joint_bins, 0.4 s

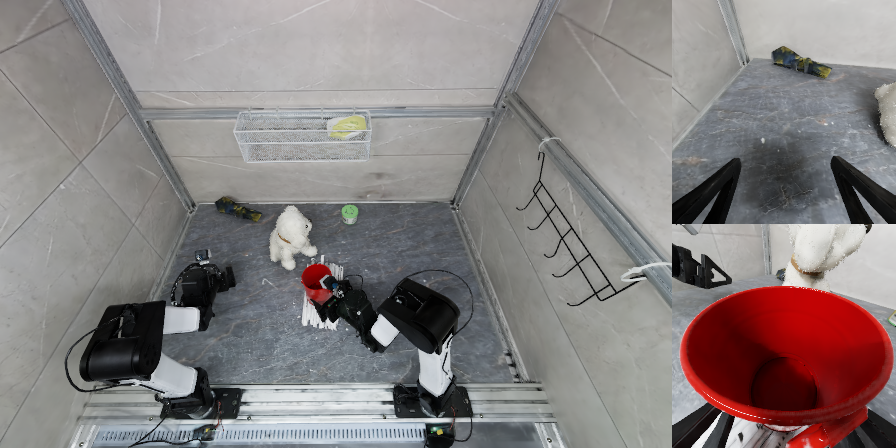R joints 45 109 23 67 1 -1, 298 -13 53, 68 66 -33, 70 -71 2, 89. L joints 5 88 19 42 -5 -2, 375 352 70, 88 17 -45, 19 -98 0, 94. Camera -122 -55 891, 65 0 -76, 0 -100 -1

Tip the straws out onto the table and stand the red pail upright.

112 135 112 153 111 128 132 128 128 128 128 128 128 255
